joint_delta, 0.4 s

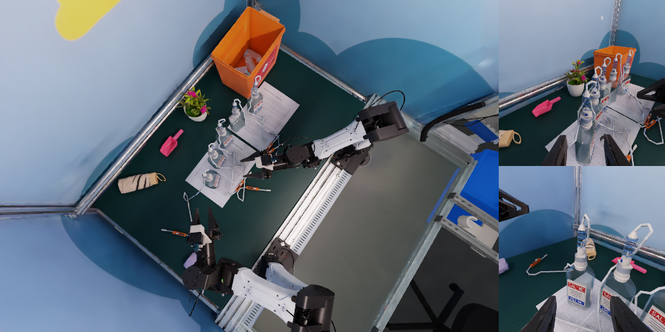R joints 55 99 42 54 8 -1, 299 75 197, 69 72 -5, 73 -69 1, 48. L joints 25 65 33 23 71 8, 314 275 254, 69 -73 -6, -73 -69 3, 36. Camera 211 167 941, 11 -14 -98, -80 -60 0

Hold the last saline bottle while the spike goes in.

L498480509570510511501
